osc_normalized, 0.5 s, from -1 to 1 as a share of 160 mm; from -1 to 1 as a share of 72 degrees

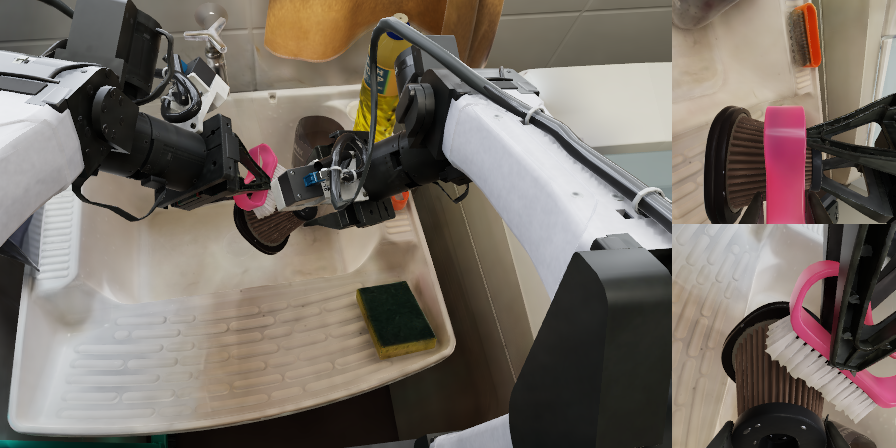R 312 -67 396, 13 69 -71, 90 23 38, 46. L 319 -5 425, 16 -67 -72, -10 -74 67, 22. Camera 36 -20 870, 45 -14 -88, -11 -99 10

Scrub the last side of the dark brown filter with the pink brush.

[-0.006, 0.001, 0.007, 0.002, 0.000, 0.000, 0.98, 0.037, 0.213, -0.125, -0.002, 0.000, 0.003, 1.00]
